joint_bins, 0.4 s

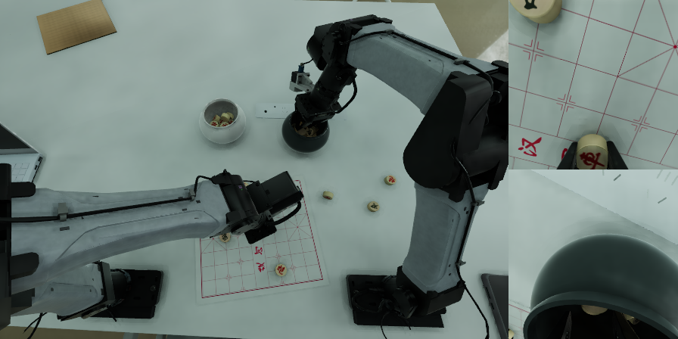R joints 19 131 114 -73 -13 -5, 406 -130 70, -9 22 -97, 38 -89 -24, 36. L joints -64 105 61 -34 0 0, 157 -11 16, 9 -18 -98, -90 -44 -1, 25. Camera 58 -3 561, 40 1 -92, 2 -100 -1

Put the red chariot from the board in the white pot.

126 97 120 127 128 127 98 143 117 148 98 133 135 37
